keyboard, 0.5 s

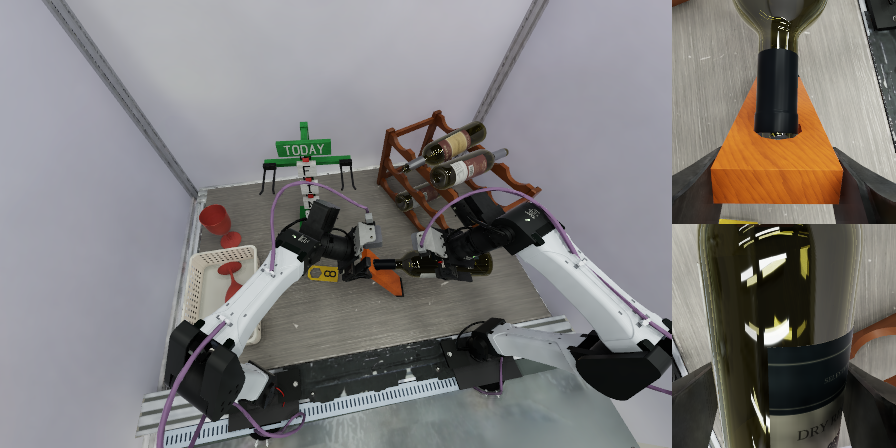R 275 620 276, -39 92 9, 0 -10 100, 74. L 82 616 275, 88 47 1, 1 -2 -100, 62. Camera 824, 0 84 54, 100 1 0

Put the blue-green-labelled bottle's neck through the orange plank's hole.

R> x15 L> d2 x22
